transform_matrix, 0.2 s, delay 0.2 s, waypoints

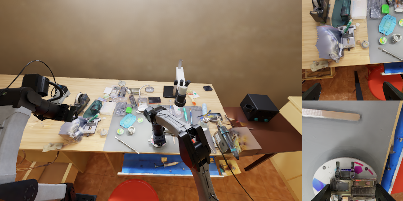R 344 -83 43, -2 -16 -99, -98 -18 4, 64. L 276 358 304, 45 0 -89, 0 -100 0, 92. Camera -73 -43 798, 70 4 -71, 9 -100 3
right matrix: 0.185 -0.983 -0.016 0.344 -0.971 -0.180 -0.158 -0.083 0.152 0.044 -0.987 0.043; gripper: 0.064
left matrix: 0.892 0.003 0.452 0.276 0.003 -1.000 0.001 0.358 0.452 0.000 -0.892 0.304; gripper: 0.092

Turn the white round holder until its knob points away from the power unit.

right matrix: 0.184 -0.983 -0.016 0.344 -0.971 -0.179 -0.157 -0.083 0.151 0.045 -0.987 0.031; gripper: 0.060
left matrix: 0.892 0.003 0.452 0.276 0.003 -1.000 0.001 0.358 0.452 0.001 -0.892 0.304
